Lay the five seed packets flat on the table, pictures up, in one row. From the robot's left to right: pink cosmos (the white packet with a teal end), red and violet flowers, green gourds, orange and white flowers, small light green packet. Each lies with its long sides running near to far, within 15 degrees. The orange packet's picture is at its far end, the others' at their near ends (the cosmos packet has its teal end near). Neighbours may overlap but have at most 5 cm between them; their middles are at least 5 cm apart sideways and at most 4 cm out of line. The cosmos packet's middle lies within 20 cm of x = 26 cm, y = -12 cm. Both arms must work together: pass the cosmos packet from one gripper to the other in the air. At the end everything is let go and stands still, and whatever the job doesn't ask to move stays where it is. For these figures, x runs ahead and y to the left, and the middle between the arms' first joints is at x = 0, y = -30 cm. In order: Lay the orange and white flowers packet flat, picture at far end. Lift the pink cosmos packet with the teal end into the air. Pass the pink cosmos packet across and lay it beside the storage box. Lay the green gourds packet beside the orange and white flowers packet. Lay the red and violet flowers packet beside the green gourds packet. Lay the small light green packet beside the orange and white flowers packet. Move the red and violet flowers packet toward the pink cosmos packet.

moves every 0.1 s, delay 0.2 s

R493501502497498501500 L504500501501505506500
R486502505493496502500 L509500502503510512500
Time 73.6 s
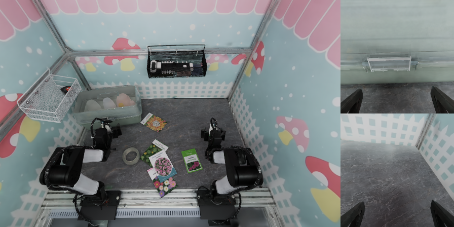C552 R569701378526535590596479481096 L401700379484530594598497518096

R475501510491495503488 L515501504504514517495
R468496514491494504488 L519499505505517519495
R463497515490495504482 L524493508508519521492
R463502513489496504488 L527490508509520521494
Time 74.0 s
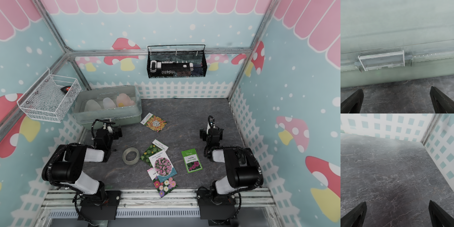C552 R564702379522542588597478487088 L403702379488529595599507510093

R464504511488497504483 L529491508509520521492
R465509511487498504488 L532492507509520521495
R466512510485498503483 L532492506509520522492
R465511511485498503488 L532492507509520522494
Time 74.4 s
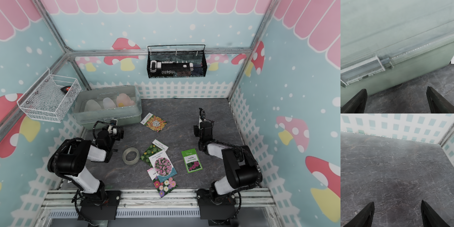C552 R549701385512550586598482497065 L409703382500525597596525493083

R465510510486498503483 L531491507510520522492
R465509510486498503489 L532490508510520521495
R465510509486498503483 L532490509510520521493
R463510510486497503488 L533490509510521521495
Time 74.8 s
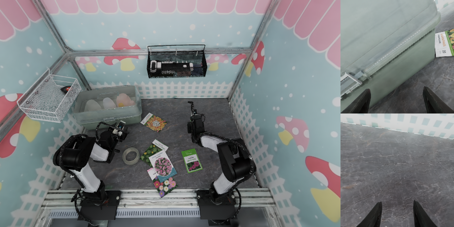C552 R536702390505560580599485505043 L416704383514523596586545477073

R462510509486497503483 L533493508509521521492
R461510509486496503489 L533495506509521521494
R460510508485496503485 L533498505508521521492
R460511508485496504490 L533501504507520521495
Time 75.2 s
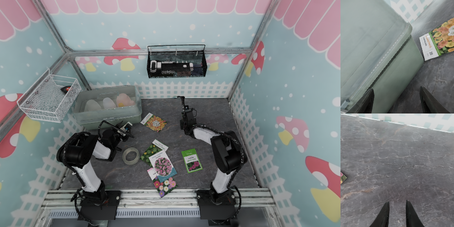C552 R524703394500569573599488511021 L424703386527521594570562466063

R460511507485495504487 L532504503505520521492
R461512506484495503492 L532507503505520521495
R461513505484495503500 L532509502504520522495
R460513505484495503500 L532511501503520522500
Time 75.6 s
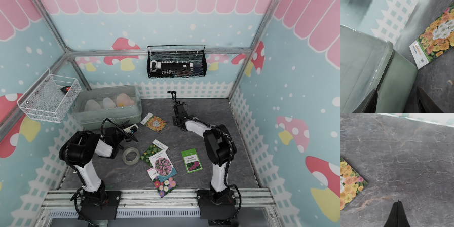C552 R511704400494576565598493518000 L433702388540521589549577460054

R460514504484495503500 L532512500503520522500
R461514503484495503500 L530513500503520521500
R474513498487497502500 L522512499502515515500
R478514496487497501500 L520513499501514515500
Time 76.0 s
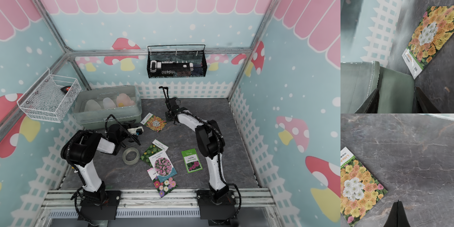C552 R497706405487582555597499524000 L441703389550527582524587457050

R480513495487497501500 L520513499501514515500
R479511500488497501500 L520511500501514513500
R480512497488496501500 L520512499502514514500
R484513494487496501500 L517515498501514514500
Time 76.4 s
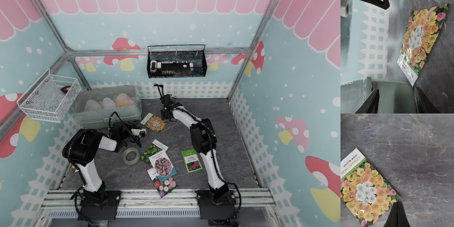C552 R489707407484586548596503528000 L447705390556532576506590458050

R486514492487496501500 L517515498501514513500
R492513491489497500500 L513511498500511509500
R496515490492498499500 L510509497500510508500
R499517489493499499500 L509508496500509507500
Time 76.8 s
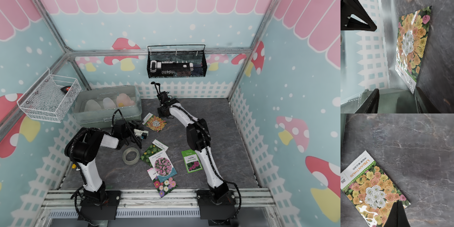C552 R484707409480589541595508531000 L451707391559538571489591460050

R499517492495499499500 L509507498500510508500
R499520493496499499500 L509507498500510508500
R499523493496499499500 L509508498500510508500
R498520495496499499500 L507508497499508505500
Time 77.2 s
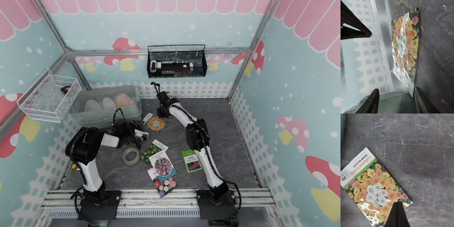C552 R484709408480590538595508531000 L452708391561542568479590462050

R497513497 L506507497498506503500
R496509499 L506505497498504501500
R496509499 L505503498499503500500
R496509499 L505502499499503500500
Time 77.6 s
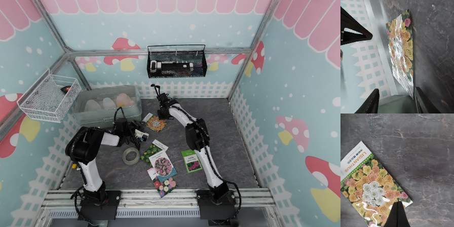C552 R484712406481591536595508531000 L453710391561545565472589464050

R496508499 L505501499
R496506499 L504500499
R497502499 L503500499
R498499500
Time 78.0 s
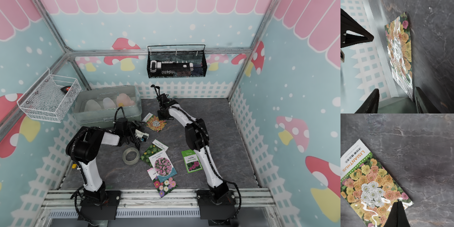C552 R484714406481592534595508531000 L454710391563546563471589464050

R499497500
R500498501
hold
hold
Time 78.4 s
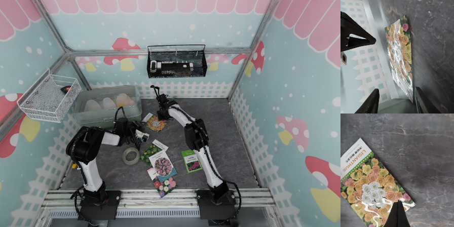C552 R483714406480592534594509532000 L454710390563546562471589464050

R500505504501501500500 L502505503
R501512507 L504510506500498500500
R501522507 L504511506
R502530505 L502507506
R503533503 L499501508503497499500
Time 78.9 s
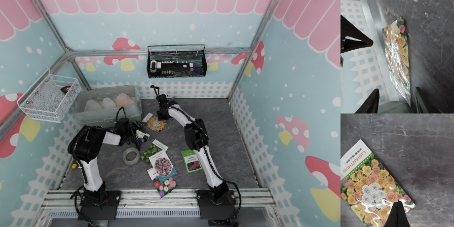C552 R483715407480592535594509532000 L455713390564547561470588463050

R504535500 L498498509503497499500
R504528501 L499498509503497499500
R504522501 L499498508503497499500
R504514501 L499498507502497499500
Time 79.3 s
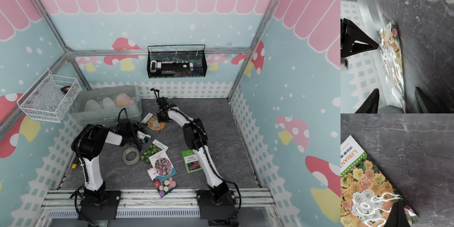C552 R482723407480591535594509532000 L456716391564548560470588463050

R505513499 L499498506502496499500
R506513497 L498499506501496499500
R506513497 L498499506501497500500
R506513496 L499501508501497500500
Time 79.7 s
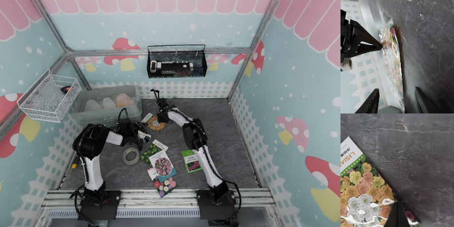C552 R482724409479591537594509532000 L457716392564546561470588464050

R507513496 L501503508501497500500
R506511496 L503503509501497500500
R506510495497500499500 L504503510500496500500
R505510493496500498500 L505503512499496500500
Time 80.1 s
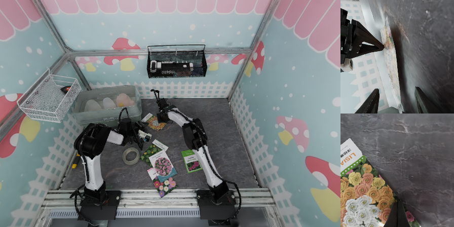C552 R482724409478590538594509532000 L458716393565545561471589465050

R505509492496500498500 L505504513499496500500
R505509492496500498500 L507504515499496500500
R506509492496500498500 L509504517498496501500
R506509492496500498500 L510504518498496501500
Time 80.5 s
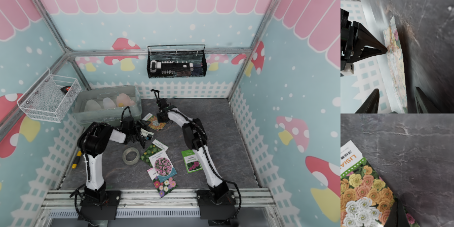C552 R481724410478590539594510532000 L462716397565544562471590466050

R506509492496500498500 L510504517498496501500
R506509492496500498500 L506502513497496501490
R505508491495500498500 L504498511498496501490
R505506490495500497500 L503495510499496500476
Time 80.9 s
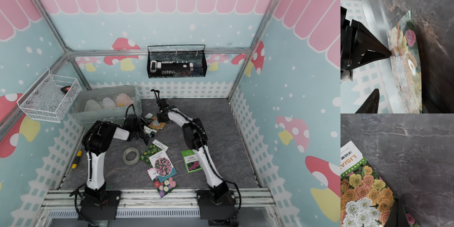C552 R481724410478589539594510532000 L466716402565545562471589466048

R505504489495500497500 L503491510501497500480
R505497490494500497500 L503486510503497499469
R506490491494500497500 L503480511505497499478
R508476496495500498500 L502477510505497499492
